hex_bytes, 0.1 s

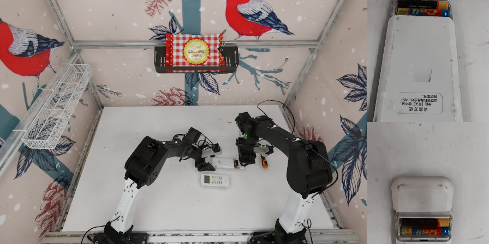R 278 811 463, -1 100 -1, -6 -1 -100, 79. L 147 869 468, 79 61 -9, -8 -4 -100, 75. Camera 885, 0 77 64, 100 0 0

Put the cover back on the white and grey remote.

8008008008008008002537FF7F98247FA8058083A9
